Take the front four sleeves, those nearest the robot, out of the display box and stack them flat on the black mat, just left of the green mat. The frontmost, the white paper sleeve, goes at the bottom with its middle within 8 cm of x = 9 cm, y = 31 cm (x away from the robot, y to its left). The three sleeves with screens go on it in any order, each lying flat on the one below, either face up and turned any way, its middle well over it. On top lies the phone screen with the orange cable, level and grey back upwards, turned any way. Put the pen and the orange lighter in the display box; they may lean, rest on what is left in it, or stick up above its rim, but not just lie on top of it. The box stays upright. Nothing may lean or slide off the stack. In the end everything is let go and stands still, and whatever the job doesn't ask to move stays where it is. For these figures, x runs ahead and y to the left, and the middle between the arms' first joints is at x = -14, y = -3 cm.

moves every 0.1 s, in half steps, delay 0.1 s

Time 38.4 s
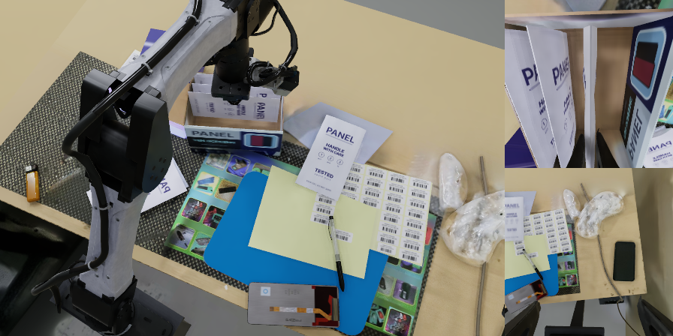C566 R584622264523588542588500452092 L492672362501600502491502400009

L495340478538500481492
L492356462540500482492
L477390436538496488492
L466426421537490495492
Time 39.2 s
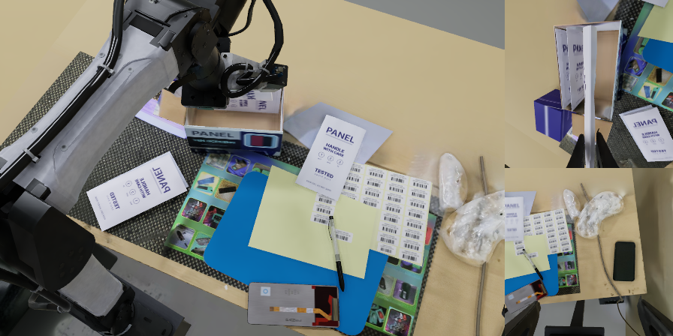C566 R584622264523588542588500452092 L485646348509593534495535406009

L445490450523480503492
L444488452523480503492
L437496451524478505492
L429500442527476506492
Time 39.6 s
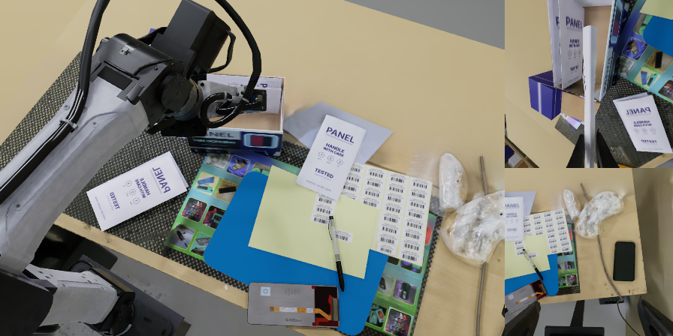C566 R584622264523588542588500452092 L474648339500590544502544410009

L441494456525478502492
L440494457525478502492
L436502454526476504492
L428506444527474506492
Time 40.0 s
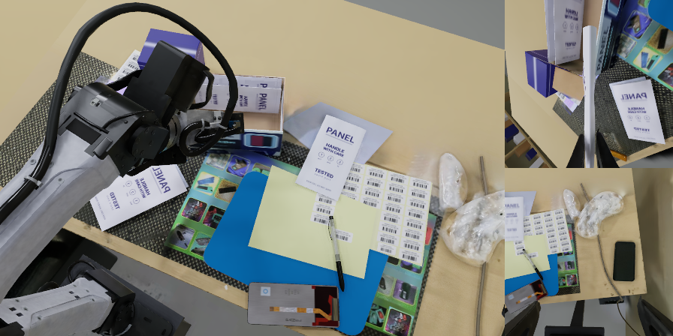C566 R584622264523588542588500452092 L466648332494585552508552415009

L442498458525478502492
L439502461528476503492
L435512456528476505492
L427518449529472507492
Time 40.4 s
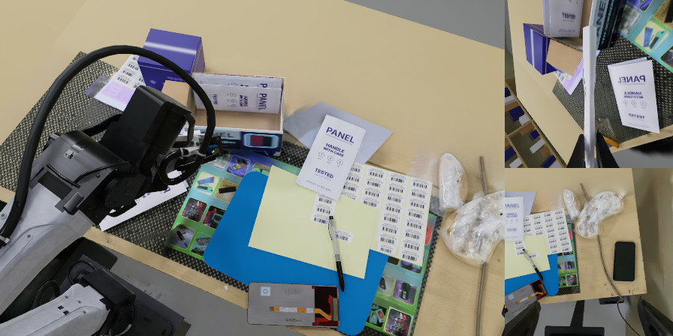C566 R584622264523588542588500452092 L456651324485578560513562423009

L438534464534470507492
L447556477534466507492
L458556488531468506492
L469558498533468505492
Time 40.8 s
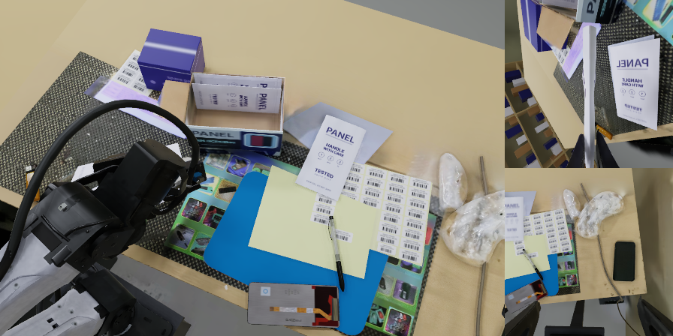C566 R584622264523588542588500452092 L449658319476570567517571432009

L479562507535470505492
L482566508532470503492
L480554504526474504492
L482540504525478502492
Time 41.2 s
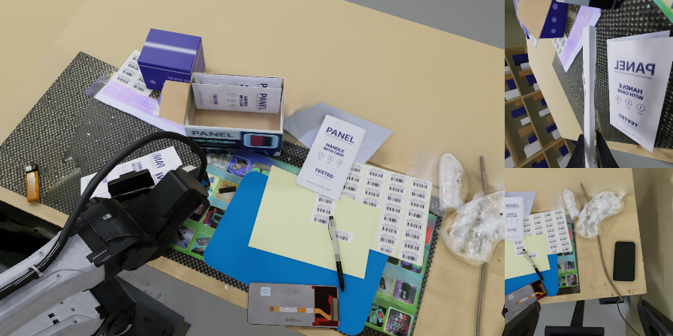C566 R584622264523588542588500452092 L448670320465562571521579442009

L485532505524482500492
L486528502522486501492
L485524500518488501492
L487518499516490502492
